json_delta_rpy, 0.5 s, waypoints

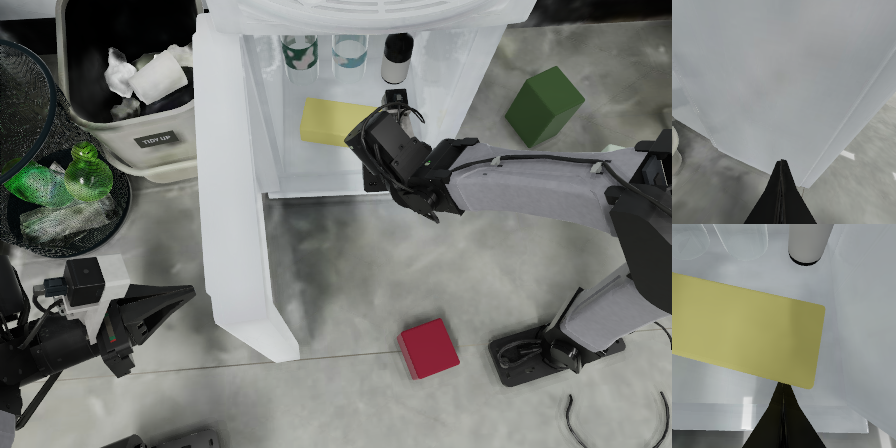R 357 -156 62, 63 -14 -77, -20 -98 1, 0. L 174 166 239, 17 -96 -24, -97 -21 13, 0. Camera 24 34 745, 34 -10 -94, -28 -96 0

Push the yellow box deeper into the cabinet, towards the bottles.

{"right": {"position": {"x": -39.3, "y": -3.0, "z": 50.0}, "rotation": {"roll": -2.9, "pitch": -1.4, "yaw": -3.8}}}
